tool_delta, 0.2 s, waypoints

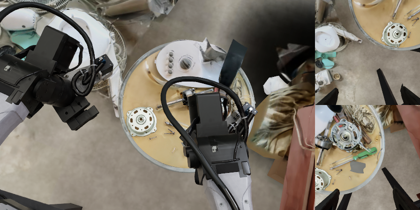R 121 743 107, 18 96 19, 71 0 -70, 81. L -172 725 211, 19 97 14, 58 1 -82, 91. Camera 887, 0 97 26, 100 0 0

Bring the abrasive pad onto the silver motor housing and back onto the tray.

R489486525496500513494 L487479492501504493501
